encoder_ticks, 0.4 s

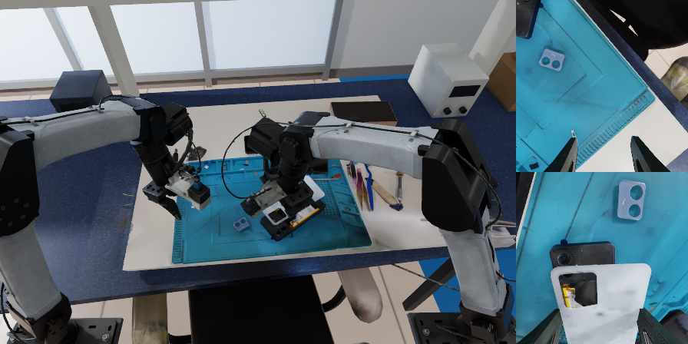R joints 52 125 104 -63 1 -72, 278 -46 70, 8 8 -99, 83 55 11, 71. L joints -31 106 81 -69 21 96, 248 177 99, -24 -28 -93, -80 60 3, 51. Camera -157 19 710, 64 -1 -77, -1 -100 0
2641,3474,3237,1332,2055,1232,71,1696,3259,2974,1268,2293,3140,51

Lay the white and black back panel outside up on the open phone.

2645,3496,3240,1330,2052,1220,60,1696,3259,2974,1268,2293,3140,50
